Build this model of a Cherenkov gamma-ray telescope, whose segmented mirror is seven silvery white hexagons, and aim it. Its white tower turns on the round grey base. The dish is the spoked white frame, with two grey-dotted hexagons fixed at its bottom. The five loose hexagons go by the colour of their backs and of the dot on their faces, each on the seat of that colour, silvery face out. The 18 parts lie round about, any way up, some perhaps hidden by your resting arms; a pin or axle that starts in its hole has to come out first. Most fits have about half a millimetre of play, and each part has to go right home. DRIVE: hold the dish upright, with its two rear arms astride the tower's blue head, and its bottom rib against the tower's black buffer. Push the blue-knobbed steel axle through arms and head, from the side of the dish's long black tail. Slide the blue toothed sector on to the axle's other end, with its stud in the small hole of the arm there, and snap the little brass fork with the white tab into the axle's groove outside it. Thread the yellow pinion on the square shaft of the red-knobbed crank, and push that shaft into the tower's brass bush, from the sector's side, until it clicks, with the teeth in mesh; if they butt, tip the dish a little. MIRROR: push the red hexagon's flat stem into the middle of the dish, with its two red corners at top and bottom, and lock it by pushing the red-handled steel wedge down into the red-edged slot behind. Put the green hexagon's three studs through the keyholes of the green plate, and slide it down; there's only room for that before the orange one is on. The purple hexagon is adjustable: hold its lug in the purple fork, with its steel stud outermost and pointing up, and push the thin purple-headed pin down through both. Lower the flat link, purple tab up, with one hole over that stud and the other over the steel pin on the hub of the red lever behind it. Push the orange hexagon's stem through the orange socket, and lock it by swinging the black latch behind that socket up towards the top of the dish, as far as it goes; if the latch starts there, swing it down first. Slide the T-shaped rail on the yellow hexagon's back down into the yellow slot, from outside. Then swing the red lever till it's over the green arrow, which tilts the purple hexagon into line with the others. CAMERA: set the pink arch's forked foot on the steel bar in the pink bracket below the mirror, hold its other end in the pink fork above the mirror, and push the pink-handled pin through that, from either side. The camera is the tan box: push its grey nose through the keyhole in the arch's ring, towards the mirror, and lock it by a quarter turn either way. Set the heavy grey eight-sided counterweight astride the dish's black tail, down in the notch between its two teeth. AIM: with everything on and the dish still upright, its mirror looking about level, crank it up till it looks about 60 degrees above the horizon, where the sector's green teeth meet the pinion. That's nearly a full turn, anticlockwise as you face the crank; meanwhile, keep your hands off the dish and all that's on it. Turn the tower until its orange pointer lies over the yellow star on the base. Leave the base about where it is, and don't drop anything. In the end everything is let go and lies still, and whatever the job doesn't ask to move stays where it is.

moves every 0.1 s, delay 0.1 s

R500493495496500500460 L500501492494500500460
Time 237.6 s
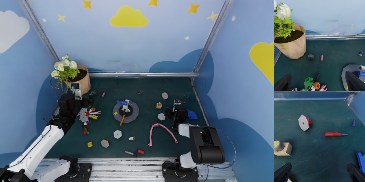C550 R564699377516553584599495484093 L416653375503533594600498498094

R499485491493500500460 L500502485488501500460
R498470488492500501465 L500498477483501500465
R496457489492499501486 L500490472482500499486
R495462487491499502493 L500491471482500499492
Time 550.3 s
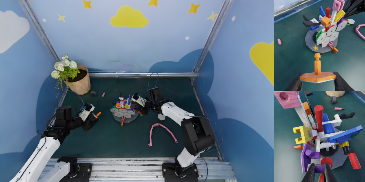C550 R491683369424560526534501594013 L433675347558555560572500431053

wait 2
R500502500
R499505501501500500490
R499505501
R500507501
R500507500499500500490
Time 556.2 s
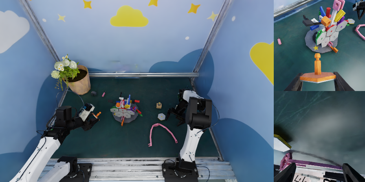C550 R558712354469589467588514455078 L433675347558555560572500431053

R504501501496503499500
R502498502
R502498502
R502498501
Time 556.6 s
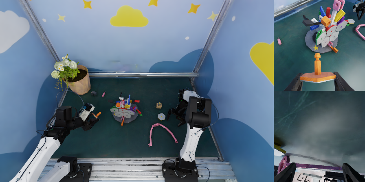C550 R559713354469589465587512453078 L433675347558555560572500431053

R501498501
R501499501
hold
hold
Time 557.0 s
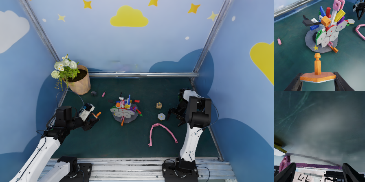C550 R560713354469588464587511452078 L433675347558555560572500431053

hold
hold
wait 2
R499494502506496502493
R497488503511492505493
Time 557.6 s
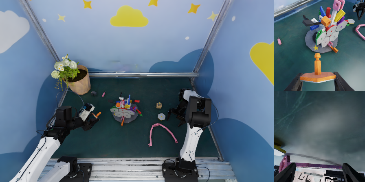C550 R560713354469588464587511452077 L433675347558555560572500431053

R495484508521485508500
R493480513532479510500
R491479516540473511500
R489481519545469511500
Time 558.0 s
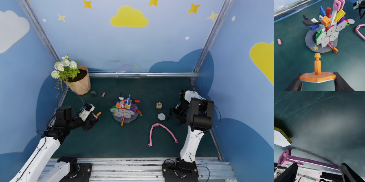C550 R559710354467591473591523465072 L433675347558555560572500431053

R489484521546467508500
R489486522547466506500
R489486524548466503500
R489486525549466502500
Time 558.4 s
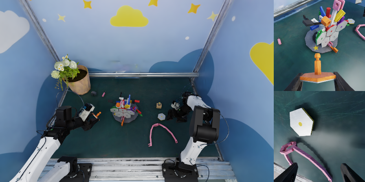C550 R556706355464593498593536503072 L433675347558555560572500431053

R488486525548467499500
R488486525548468497500
R488488523544471496500
R488489522541473495500
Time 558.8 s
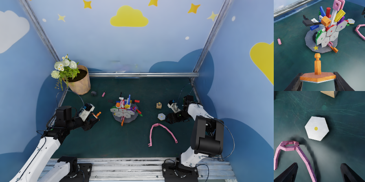C550 R553704357461590522587528542072 L433675347558555560572500431053

R488491522536478495500
R488492521531481496500
R489492521526486497500
R488493520522488498500
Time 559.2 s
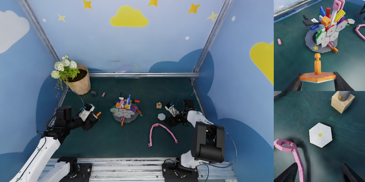C550 R551706359460584536578512561072 L433675347558555560572500431053

R487497517516491499500
R486502515512494500500
R488501512509495501500
R491501509507497501500
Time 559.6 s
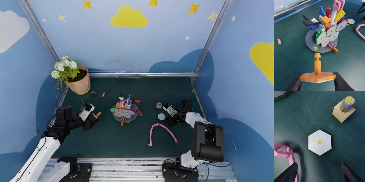C550 R548707362459582540574504567072 L433675347558555560572500431053

R494497507507498501500
R495495507507498501500
R495496505506498501500
R495496505506498501500
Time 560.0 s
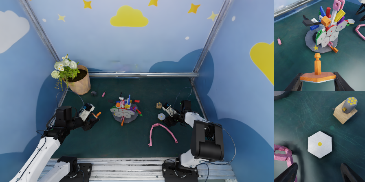C550 R548708362459581541574503568072 L433675347558555560572500431053

R495495505505498502500
R496495504504498501500
R498494504504499501500
R499496502
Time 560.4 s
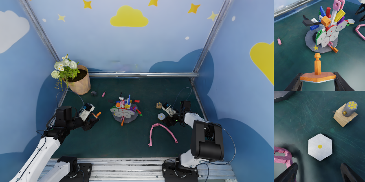C550 R547707363457579543573501569072 L433675347558555560572500431053

R499497501
hold
hold
hold
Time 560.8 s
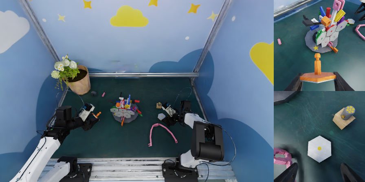C550 R547706364457578545572500569072 L433675347558555560572500431053

hold
R498504505
R496507510502501499500
R494513512
R494517512
R498518509
R500516508498503499500
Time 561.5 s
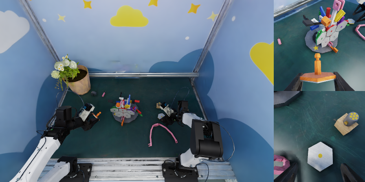C550 R543708366455577546571499570072 L433675347558555560572500431053

R501514507498503499500
R500514505498502499500
R501513505498502498500
R501513504498502498500
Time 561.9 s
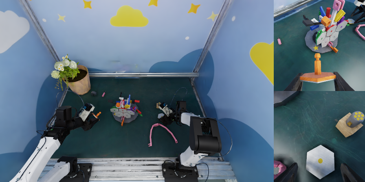C550 R542711368455577546571500570072 L433675347558555560572500431053

R500514503498502498500
R501514502497502498500
R502512501497502498500
R504510501497502498500
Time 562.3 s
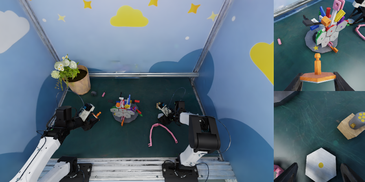C550 R541713368455577545571500570072 L433675347558555560572500431053

R504508501498502498500
R504508501498502498500
R504508501498502498500
R503507501
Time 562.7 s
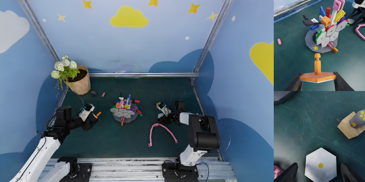C550 R541714368456578545572501570072 L433675347558555560572500431053

R502504501
R501501502
hold
hold
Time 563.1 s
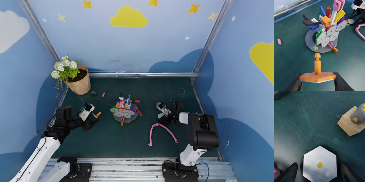C550 R542715368457579544572500569072 L433675347558555560572500431053

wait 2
R500499502
R500499502
R500499502
R500498502501500500460
R500498502501500500460
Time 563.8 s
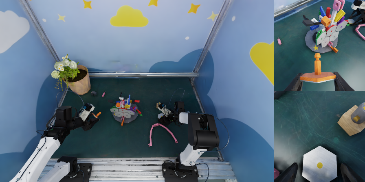C550 R542716368457579544572501569063 L433675347558555560572500431053

R500498502501500500460
R500498502501500500460
R500499501501500500460
hold
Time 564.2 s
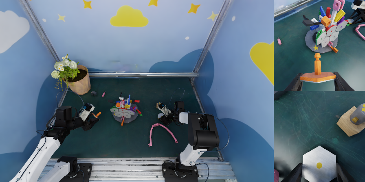C550 R542715369457579545572500569054 L433675347558555560572500431053

hold
R500497498
R500495497498500500490
R500485498499500500490
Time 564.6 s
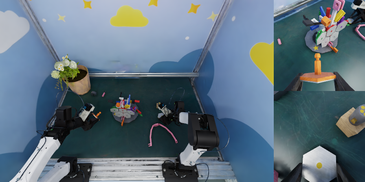C550 R542715369457578545572500569054 L433675347558555560572500431053

R500475499
R500477499
R500485498
R500496494
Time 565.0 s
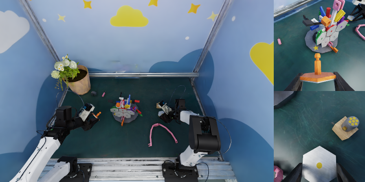C550 R542709370457578546572499569053 L433675347558555560572500431053

R500500493
R500499495
R500498496
R500498497
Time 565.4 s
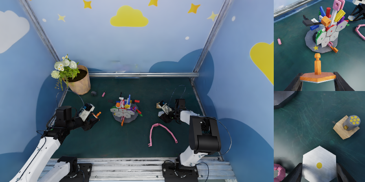C550 R542710369457579545572500569053 L433675347558555560572500431053

R500497499
R500498500
hold
hold
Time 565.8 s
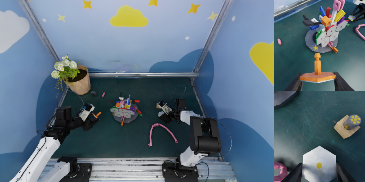C550 R542709369457579544572501569053 L433675347558555560572500431053

hold
R500494499501497495490
R500489498501493490490
R495482499504487481490
R492479500507482474490
R488479497508477468490
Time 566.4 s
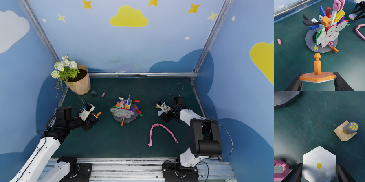C550 R539703369463582544564488576053 L433675347558555560572500431053

R488480495509475464490
R488479494510474462490
R489478493510474461490
R490476494511475461490
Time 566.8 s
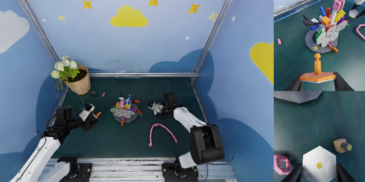C550 R532696368476586545537465586053 L433675347558555560572500431053

R490474495511475460490
R490473495512476460490
R490471495512476460490
R490469495512476460490
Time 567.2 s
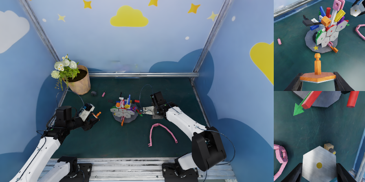C550 R523688366492586551496449586053 L433675347558555560572500431053

R489466496513476460490
R488464497514477459490
R486465497514478458490
R483466497514479457490
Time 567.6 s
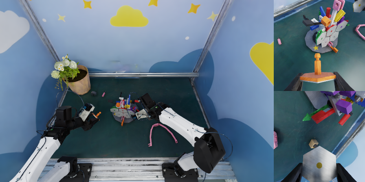C550 R513675363506576564450447568053 L433675347558555560572500431053

R481468497513480456490
R476473497513481456490
R472474496513481456490
R470480497513484460490
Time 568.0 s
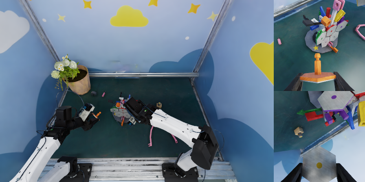C550 R501665360513563576419463545053 L433675347558555560572500431053

R470485498512486463490
R474493500510490468490
R477499502509493472490
R483504504507496479490
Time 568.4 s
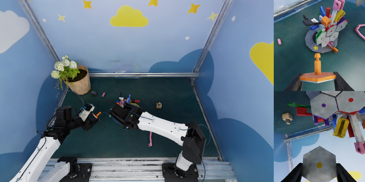C550 R490662358516553583406481530053 L433675347558555560572500431053

R488507505505498484490
R492510507504500489490
R493512509504501492490
R495510507503501493490
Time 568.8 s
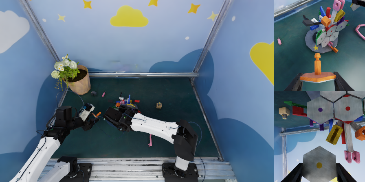C550 R486665359518549585404491526053 L433675347558555560572500431053

R497507506503501494490
R499503504503501495490
R500501504503501495490
R500502504503501495490
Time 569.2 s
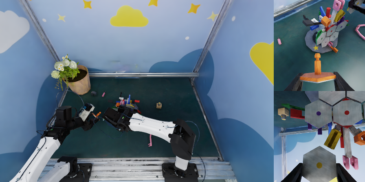C550 R485666359519549585404492526053 L433675347558555560572500431053

R500502504503501495490
R500502503503500496490
R500501502502500497490
hold
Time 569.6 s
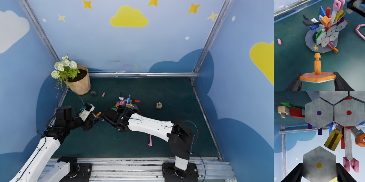C550 R485667360521547586404495526053 L433675347558555560572500431053

hold
R501502500
R501503499
R501503499
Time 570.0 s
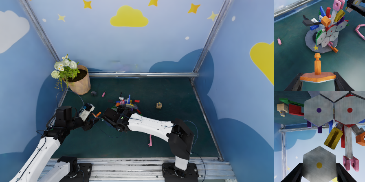C550 R485666360521545587404495526053 L433675347558555560572500431053

R501503499
R501503499
R501503499
R501503499
R500502499
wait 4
R498502502
R496503504501499500490
R496503504
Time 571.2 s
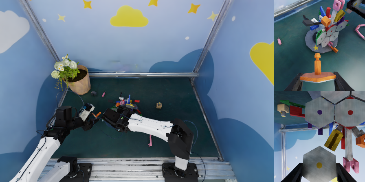C550 R484667360521546586403497526053 L433675347558555560572500431053

R496504504
R497505504
R498505503
R499503503
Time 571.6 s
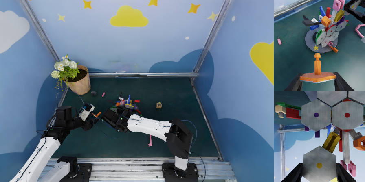C550 R483669361520545587403496525053 L433675347558555560572500431053

R500501502
hold
hold
hold
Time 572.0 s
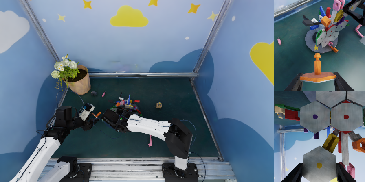C550 R483669361520545587403495525053 L433675347558555560572500431053

R500501502
R499502501499500500490
R498503501
R497503501
